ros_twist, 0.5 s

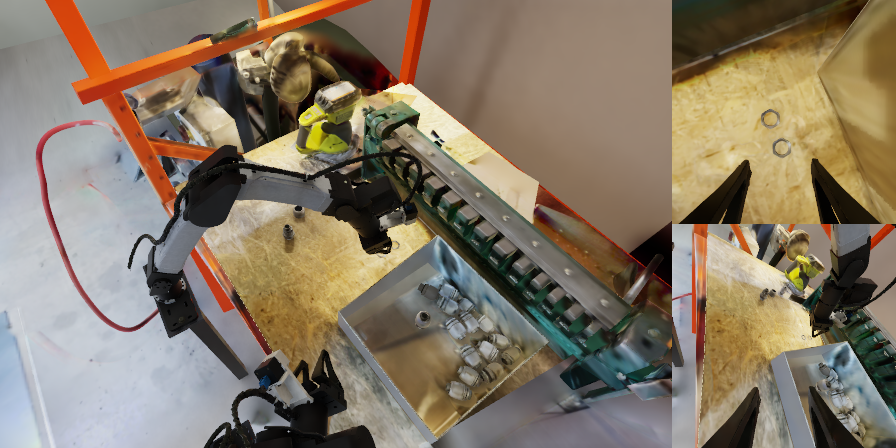R 198 -138 186, 51 78 -38, 78 -23 58, 46. L 503 57 64, 45 -15 -88, -32 -95 0, 57. Camera 137 -301 875, 30 47 -83, 85 -52 1

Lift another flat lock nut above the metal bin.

right_twist: {linear: {x: 0.000, y: 0.000, z: 0.000}, angular: {x: 0.00, y: 0.00, z: 0.00}}
right_gripper: {position: 0.046}
left_twist: {linear: {x: 0.005, y: 0.000, z: -0.059}, angular: {x: -0.01, y: 0.00, z: 0.05}}
left_gripper: {position: 0.058}
